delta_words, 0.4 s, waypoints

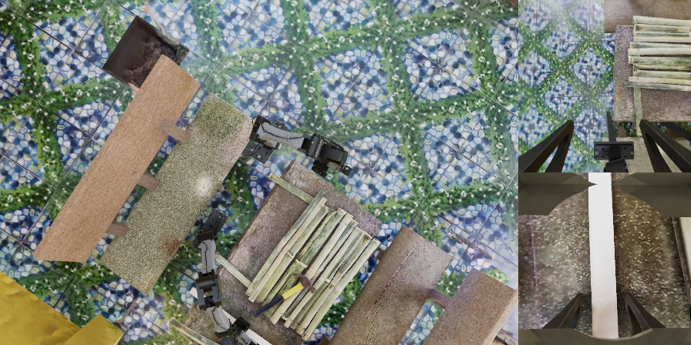R -106 1997 -752, 39 87 -29, -61 0 -79, 61. L 266 1710 37, 38 88 -27, -56 -1 -83, 92. Camera 2012, -2 100 0, 100 2 0

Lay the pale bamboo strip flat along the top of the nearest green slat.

R left 1 down 7 away 3 tipaway 1 close 61 L right 0
